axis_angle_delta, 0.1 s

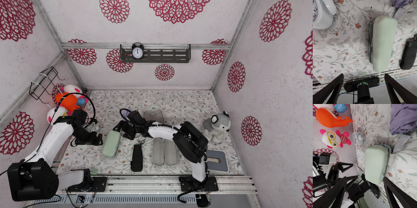R 254 151 132, 10 83 -55, -7 -54 -84, 80. L 192 291 121, 4 -14 -99, -11 -98 14, 93. Camera -140 -68 862, 65 -1 -76, 0 -100 0

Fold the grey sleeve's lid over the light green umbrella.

right position: 0.0 -0.1 0.1; rotation: -0.16 -0.81 0.56 0.3; gripper: 8.0
left position: 0.1 0.1 0.4; rotation: 0.52 -0.61 -0.60 0.9; gripper: 9.3
